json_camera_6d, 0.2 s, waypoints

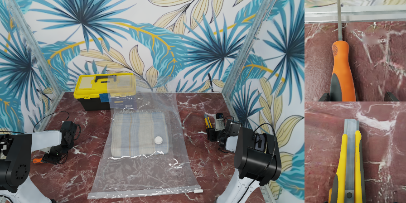R 344 163 923, -4 -12 99, 100 -3 4, 62. L -505 264 796, -74 44 51, 4 -72 69, 56. Camera 798, 1 -68 -73
{"right": {"position": [0.344, 0.163, 0.923], "rotation": [-0.025, -0.992, -0.122, 0.999, -0.029, 0.035], "gripper": 0.062}, "left": {"position": [-0.505, 0.264, 0.796], "rotation": [-0.673, -0.528, -0.519, 0.037, -0.724, 0.689], "gripper": 0.056}}

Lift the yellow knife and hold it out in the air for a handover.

{"right": {"position": [0.337, 0.169, 0.926], "rotation": [-0.013, -0.992, -0.124, 0.999, -0.018, 0.040], "gripper": 0.061}, "left": {"position": [-0.515, 0.273, 0.798], "rotation": [-0.635, -0.537, -0.555, 0.011, -0.725, 0.689], "gripper": 0.054}}
